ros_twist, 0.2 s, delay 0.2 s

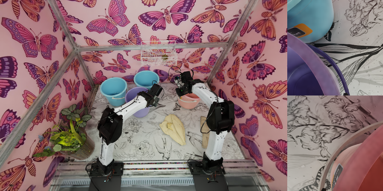R 497 -217 145, 50 2 -87, 33 -93 17, 17. L 422 12 153, 62 -10 -78, -36 -92 -17, 15. Camera -123 62 858, 64 1 -77, -1 -100 -2

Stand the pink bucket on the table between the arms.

right_twist: {linear: {x: -0.015, y: 0.002, z: 0.101}, angular: {x: 0.00, y: 0.01, z: 0.01}}
right_gripper: {position: 0.009}
left_twist: {linear: {x: -0.076, y: -0.022, z: 0.049}, angular: {x: -0.01, y: 0.00, z: -0.06}}
left_gripper: {position: 0.008}
